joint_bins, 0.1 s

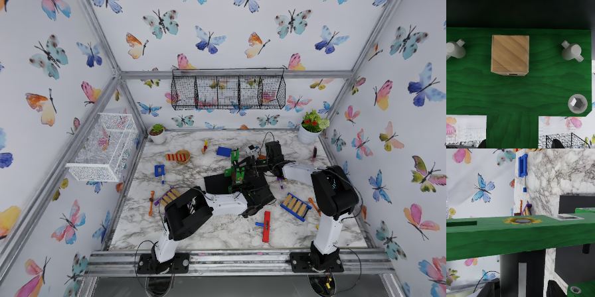R joints 21 111 65 9 -61 53, 365 -4 138, 5 96 -28, 6 -28 -96, 40. L joints -65 115 74 -27 -59 114, 312 -6 93, 86 19 -48, -23 97 -3, 44. Camera -117 68 881, 63 0 -78, -1 -100 0

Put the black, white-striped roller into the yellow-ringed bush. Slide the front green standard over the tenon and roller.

128 128 128 128 128 128 108 123 125 130 112 126 115 120
